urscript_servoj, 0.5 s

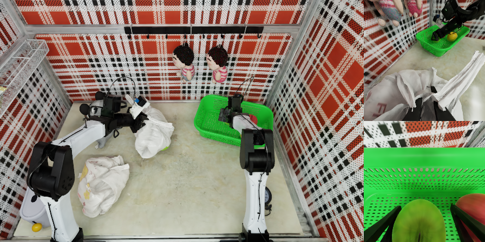R joints 0 137 103 -12 12 12, 612 -348 42, 68 -22 -70, -30 -95 0, 91. L joints -14 113 85 -11 39 27, 485 73 174, 43 -77 -48, -87 -49 1, 16. Camera -121 -64 889, 64 -1 -77, -1 -100 0
servoj([-0.0077, 2.3873, 1.7980, -0.2096, 0.2149, 0.2048]) # right
rq_move(3) # right
servoj([-0.2508, 1.9732, 1.4857, -0.1884, 0.6866, 0.4686]) # left
rq_move(212) # left

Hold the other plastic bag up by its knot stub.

servoj([-0.0045, 2.3326, 1.8135, -0.2782, 0.2165, 0.2065]) # right
rq_move(0) # right
servoj([-0.2519, 1.9744, 1.4826, -0.1867, 0.6675, 0.4600]) # left
rq_move(255) # left
